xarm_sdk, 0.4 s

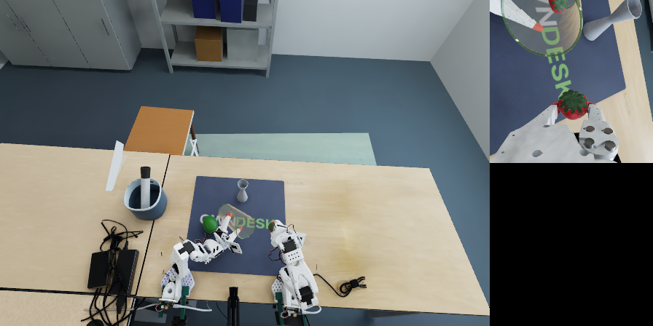R 161 -131 127, 55 17 -82, 83 -25 51, 30. L 181 -6 73, 66 -75 -4, -42 -32 -85, 71. Camera -138 -23 971, 55 0 -83, 5 -100 3
right.set_servo_cartesian([160.8, -131.0, 127.1, 148.3, -16.0, 82.7])
right.set_gripper_position(224)
left.set_servo_cartesian([180.8, -5.6, 72.9, -93.0, -31.7, -137.3])
left.set_gripper_position(521)

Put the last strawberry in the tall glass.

right.set_servo_cartesian([133.9, -81.9, 143.0, 149.2, -30.4, 86.3])
right.set_gripper_position(0)
left.set_servo_cartesian([180.6, -5.8, 72.9, -93.1, -31.7, -137.3])
left.set_gripper_position(218)
